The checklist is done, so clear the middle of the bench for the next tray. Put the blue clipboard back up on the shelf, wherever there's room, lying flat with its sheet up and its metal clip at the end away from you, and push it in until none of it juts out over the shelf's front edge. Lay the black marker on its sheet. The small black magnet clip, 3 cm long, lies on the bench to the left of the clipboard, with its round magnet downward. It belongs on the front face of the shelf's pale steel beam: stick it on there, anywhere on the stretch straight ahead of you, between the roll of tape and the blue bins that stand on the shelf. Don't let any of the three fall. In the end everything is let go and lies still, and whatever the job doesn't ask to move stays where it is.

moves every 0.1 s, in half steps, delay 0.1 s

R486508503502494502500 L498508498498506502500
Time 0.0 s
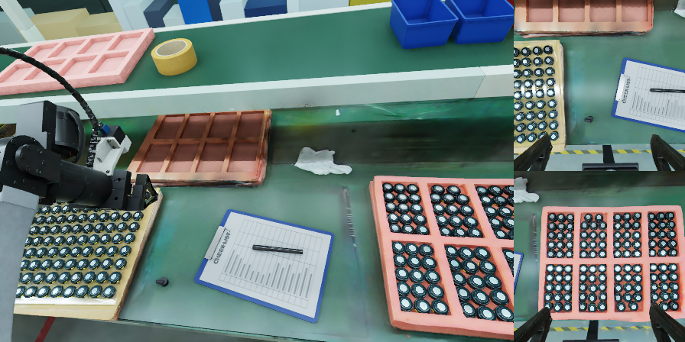C548 R598602311506588548599500488093 L425604333507589546599499488093

R472514505502488502500 L497516494496510502500
R449526512506478503494 L495532490495520507493
R427524518513470505494 L493540487493528507493
R424520522517468506500 L494538485495530507500
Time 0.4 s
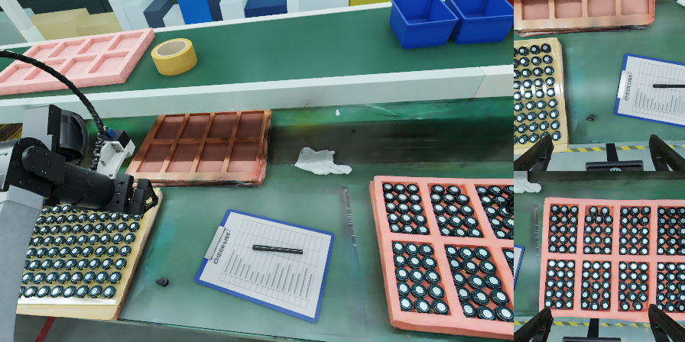C548 R594608311502589545600501493090 L424608333507590542599500483089

R422518526521468506495 L496534484497534506495
R421520531521466508495 L498534484497536506495
R417522531521464508500 L498536484495538507500
R415520533521464510494 L498538484495540507494
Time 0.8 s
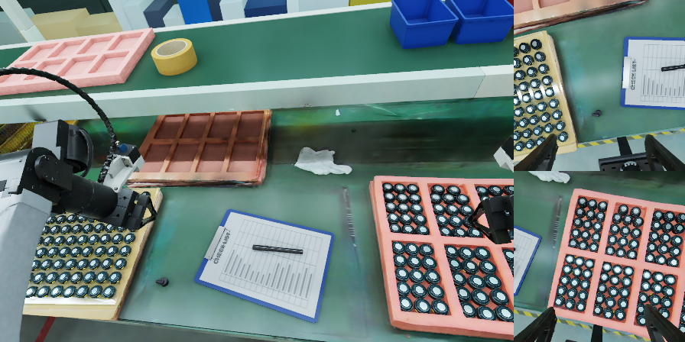C548 R582614312491588547599504510084 L423615330509593536595504469083

R413518536523464510494 L498540482495540507494
R413518534523464510500 L496542482495540507500
R411518534523464510495 L498540482495540507494
R411516534523462510495 L498538482495540507494
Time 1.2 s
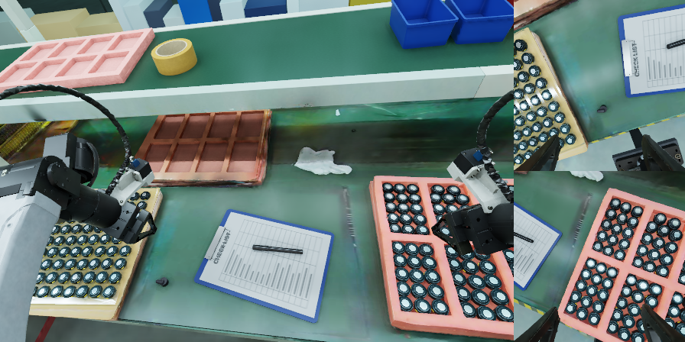C548 R569622314479585548596508528078 L421623328510595530588506452076

R411516534523462512500 L498538482495540507500
R411516534523462512495 L496540480493538507495
R409518534521462512495 L496542480493538507495
R407520534521462512500 L494544481493538507500
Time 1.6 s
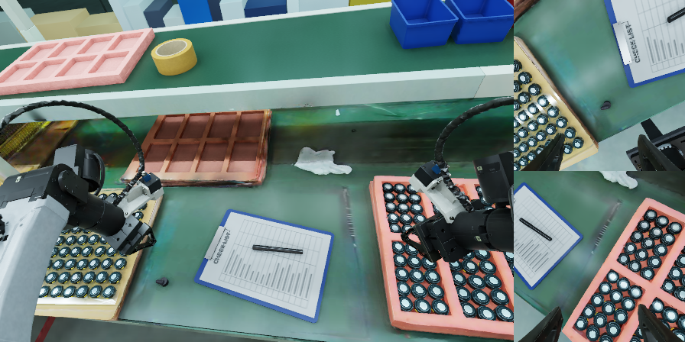C548 R556628317468582548589509545071 L420630326510597524577507436069

R407524534519462512494 L492546481491538507494
R407524532519462512494 L490546479491538509494
R407522532520462514500 L490546479489538509500
R405522530522460514495 L490550479489538509494
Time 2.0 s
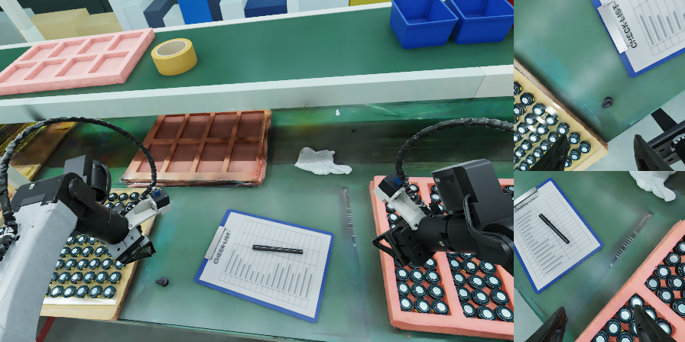C548 R544635320456579544579510560065 L419637323510598518564508423062

R404522528522460514495 L488550479487536509494
R403522529522460514500 L488552479487536509500
R402520527520460514495 L488550479487536509494
R402520527520460516495 L487550477487536509494
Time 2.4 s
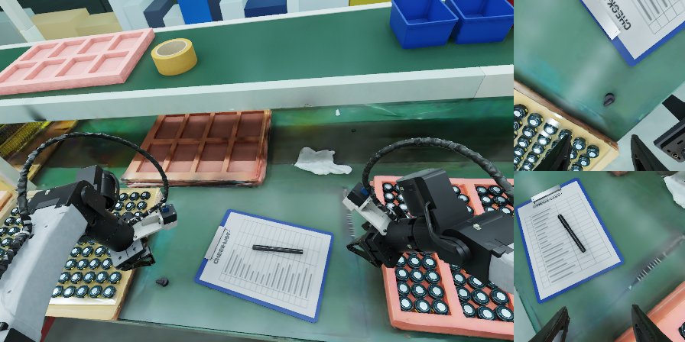C548 R531642322446575538567510574059 L417644321507599512549507413056

R402522525520460516500 L487550477487536509500
R402522523520458516494 L489550477487536507495
R402520521520458516494 L489552477487536507495
R402516523520458516500 L489552477487536507500
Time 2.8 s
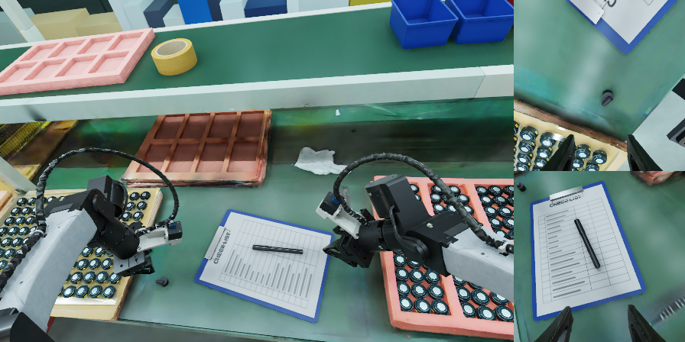C548 R518651325437571530552510585052 L415652319504600507532505406048

R398510525522458518495 L492556481489530507500
R397504529524458520495 L494558483490524505500
R402502527522460520500 L496558484492518503500
R428494520520470516500 L499540488494512501500
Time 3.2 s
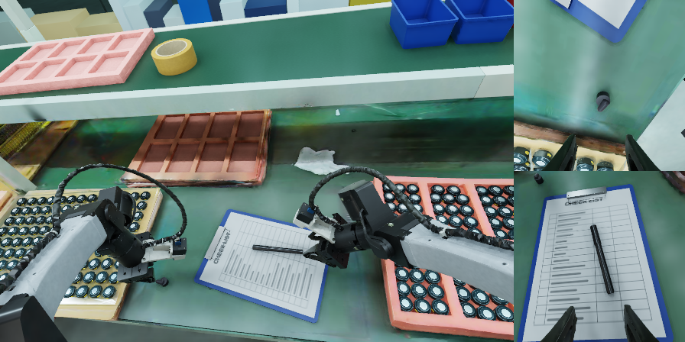C548 R506658327430568521536509593047 L414661316500600502519502402047

R443498514518476514500 L501530492494508501500
R453502511515480512500 L501522494496506500500
R455508511511482511500 L503522490494504499500
R459510510509484511500 L504520485492502497500
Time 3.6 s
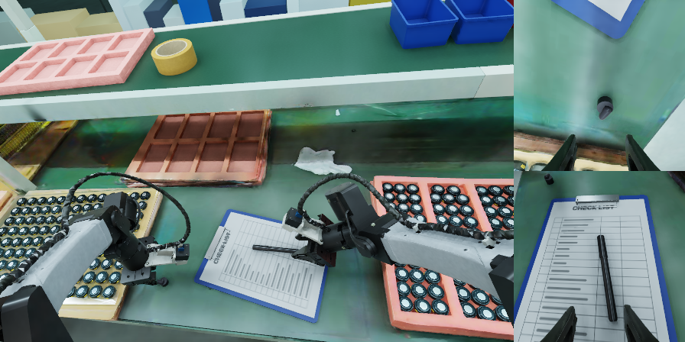C548 R500662328426565517526506596047 L413665317499600503516503401047

R463504508509486511500 L504518485492502497500
R467494510509488511500 L506516483492502497500
R471494507509490509500 L506512481492500497500
R473494507509490509500 L506508481492500497500
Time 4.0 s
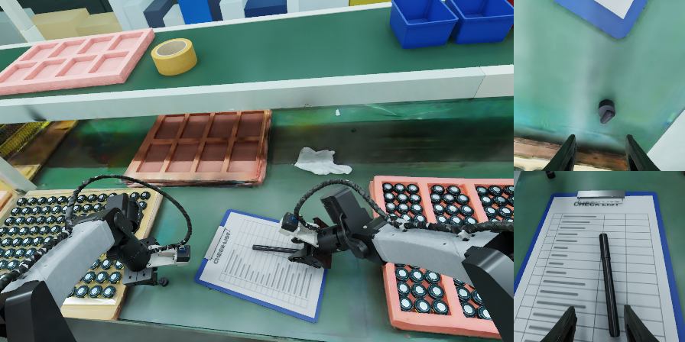C548 R497666329425564515523505597047 L413667317499600503515503401047

R476498505507492509500 L506506481492500497500
R478504504507492507500 L506506481492500497500
R480504502505492508500 L508506481492500497500
R482500500505492508500 L508506479492500497500
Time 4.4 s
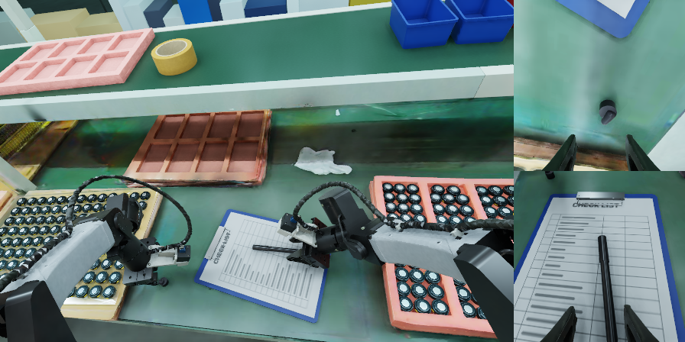C548 R496668330424563515522504597047 L413667318498600504515504401047

R482498498505492506500 L506506479490500497500
R484494498503494506500 L508506479490500497500
R483496496503494506500 L508506481492500497500
R483496496503494506500 L508506481491500495500
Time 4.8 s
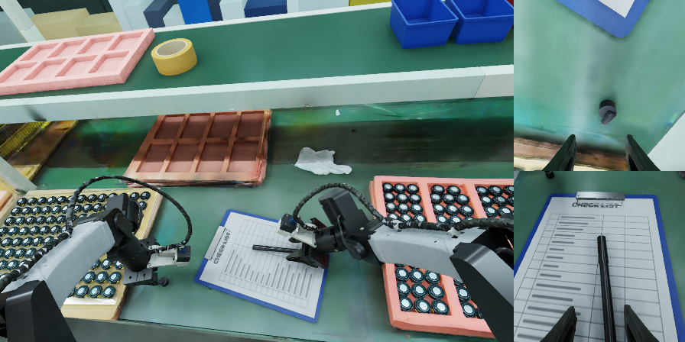C548 R496668330423563515522503598047 L413667318498600504515504401047

R485496496503494506500 L508506479491500495500
R485498496501494506500 L508506479489500495500
R485498496500494504500 L508506479489502495500
R487498495500494504500 L508506479491502495500
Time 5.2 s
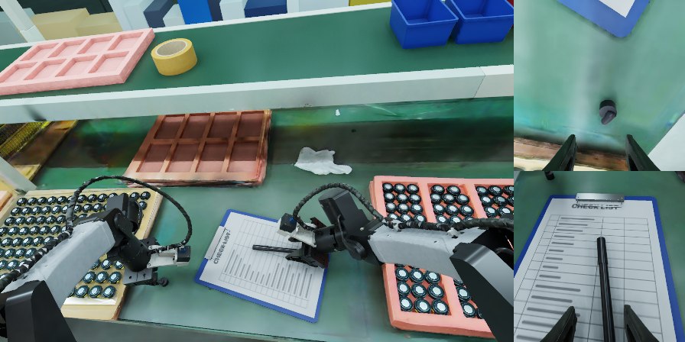C548 R496668330423562516522502598047 L413667318498600504515504401047

R487498495500494504500 L508504481491500495500
R487498495500494504500 L510504481491500495500
R485498496500494504500 L510504481491500495500
R487498495500494504500 L510504481491500495500
R487498495500494504500 L508504481491500495500
R488496497502494504500 L508504481491500495500
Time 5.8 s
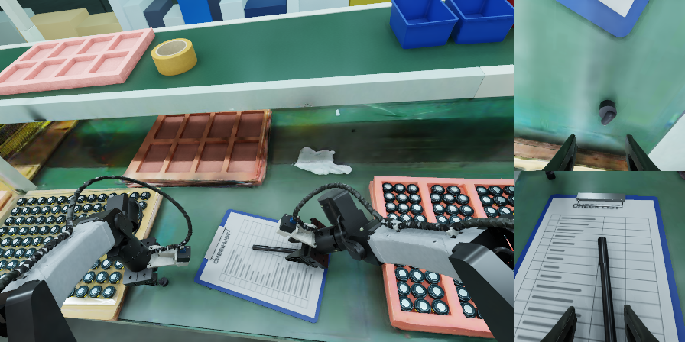C548 R496668330423562515521503598047 L413667318498600503515504401047

R488496497502496504500 L508504481491500495500
R488496497502496504500 L510504481491500495500
R488496497502496504500 L510504481491500495500
R490496497 L510504481491500495500
R490496499 L508504481491500495500
R492498499 L508504481491500495500
R494498499 L508504483492500497500
